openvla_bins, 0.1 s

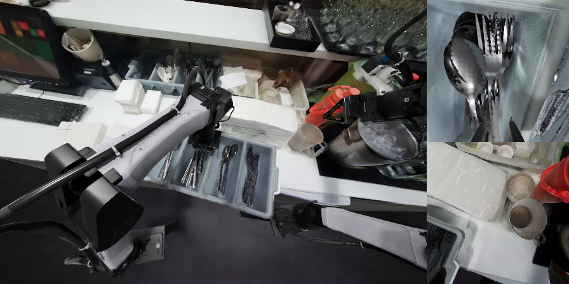R 370 -78 373, -11 1 99, 99 -8 11, 92. L -34 25 499, -7 46 89, 99 17 -1, 20. Camera 569, 7 -46 -88

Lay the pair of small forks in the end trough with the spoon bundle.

128 128 128 128 128 128 255 128 129 129 128 128 128 53
